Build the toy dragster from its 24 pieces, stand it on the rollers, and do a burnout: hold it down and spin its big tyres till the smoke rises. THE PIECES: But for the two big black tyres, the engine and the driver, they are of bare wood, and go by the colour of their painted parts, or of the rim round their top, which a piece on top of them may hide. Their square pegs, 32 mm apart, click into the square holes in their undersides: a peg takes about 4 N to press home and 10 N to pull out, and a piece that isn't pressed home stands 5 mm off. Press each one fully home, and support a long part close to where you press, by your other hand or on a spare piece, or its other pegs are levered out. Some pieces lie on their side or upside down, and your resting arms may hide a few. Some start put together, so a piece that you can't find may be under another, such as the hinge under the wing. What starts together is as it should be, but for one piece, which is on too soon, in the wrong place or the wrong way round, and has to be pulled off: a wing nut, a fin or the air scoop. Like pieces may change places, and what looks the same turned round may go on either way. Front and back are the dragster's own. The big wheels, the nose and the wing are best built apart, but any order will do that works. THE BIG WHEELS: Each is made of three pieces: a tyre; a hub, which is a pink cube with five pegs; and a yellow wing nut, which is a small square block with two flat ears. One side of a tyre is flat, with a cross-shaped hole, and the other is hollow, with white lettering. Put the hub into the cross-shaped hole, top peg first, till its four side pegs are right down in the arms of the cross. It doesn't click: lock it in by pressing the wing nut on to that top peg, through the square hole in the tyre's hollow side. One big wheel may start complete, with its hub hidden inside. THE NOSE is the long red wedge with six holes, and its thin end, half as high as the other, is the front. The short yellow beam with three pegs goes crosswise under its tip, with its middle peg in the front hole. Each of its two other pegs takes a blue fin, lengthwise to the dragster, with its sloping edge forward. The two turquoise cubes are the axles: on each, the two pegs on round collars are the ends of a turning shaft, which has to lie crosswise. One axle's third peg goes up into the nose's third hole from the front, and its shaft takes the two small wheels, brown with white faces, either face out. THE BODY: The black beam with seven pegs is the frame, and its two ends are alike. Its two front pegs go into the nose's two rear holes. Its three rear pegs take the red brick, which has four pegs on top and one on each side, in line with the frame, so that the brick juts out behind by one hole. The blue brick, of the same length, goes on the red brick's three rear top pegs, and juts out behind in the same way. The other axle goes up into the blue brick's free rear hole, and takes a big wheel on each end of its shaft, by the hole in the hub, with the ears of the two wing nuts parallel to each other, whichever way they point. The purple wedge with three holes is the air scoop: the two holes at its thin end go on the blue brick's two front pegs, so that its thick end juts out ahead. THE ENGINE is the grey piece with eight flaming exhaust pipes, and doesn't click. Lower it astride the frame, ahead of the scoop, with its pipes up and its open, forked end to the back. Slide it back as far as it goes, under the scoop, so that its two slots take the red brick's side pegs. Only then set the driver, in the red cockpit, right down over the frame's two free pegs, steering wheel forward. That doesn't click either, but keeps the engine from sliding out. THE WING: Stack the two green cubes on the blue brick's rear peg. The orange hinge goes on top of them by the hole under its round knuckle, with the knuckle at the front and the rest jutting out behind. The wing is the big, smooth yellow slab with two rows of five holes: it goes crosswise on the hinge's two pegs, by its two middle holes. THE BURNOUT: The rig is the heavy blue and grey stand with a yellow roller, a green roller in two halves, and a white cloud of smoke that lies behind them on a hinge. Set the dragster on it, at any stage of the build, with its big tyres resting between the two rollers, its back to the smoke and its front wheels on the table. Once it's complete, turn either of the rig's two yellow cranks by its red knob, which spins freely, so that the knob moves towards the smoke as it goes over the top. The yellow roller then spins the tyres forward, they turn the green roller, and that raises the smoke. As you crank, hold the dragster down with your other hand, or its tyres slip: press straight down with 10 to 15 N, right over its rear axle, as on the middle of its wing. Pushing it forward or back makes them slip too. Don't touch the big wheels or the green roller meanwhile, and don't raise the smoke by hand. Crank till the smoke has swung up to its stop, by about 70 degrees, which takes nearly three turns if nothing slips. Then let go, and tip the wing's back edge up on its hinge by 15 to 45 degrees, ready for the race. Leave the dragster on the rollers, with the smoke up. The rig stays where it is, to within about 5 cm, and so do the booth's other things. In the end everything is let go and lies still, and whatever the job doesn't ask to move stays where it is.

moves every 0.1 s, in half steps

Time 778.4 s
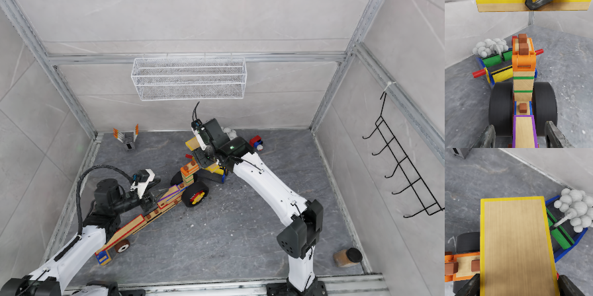C552 R487666371468575558582492556065 L452683347572529563566498425045

R498504500
hold
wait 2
R480502493
R458508488
